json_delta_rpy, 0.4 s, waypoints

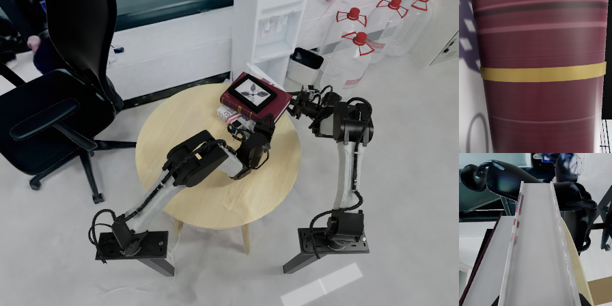R 557 -222 24, 51 86 -2, -3 -1 -100, 40. L 416 -140 62, 90 -42 -8, 6 -5 100, 53. Camera -181 39 899, 49 -3 -87, -3 -100 2

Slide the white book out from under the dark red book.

{"right": {"position": {"x": 0.9, "y": -1.9, "z": -0.7}, "rotation": {"roll": 0.1, "pitch": 0.7, "yaw": -0.8}, "grip": 0.00}, "left": {"position": {"x": -6.3, "y": 2.1, "z": 3.4}, "rotation": {"roll": -0.7, "pitch": -1.6, "yaw": 0.5}, "grip": 0.00}}
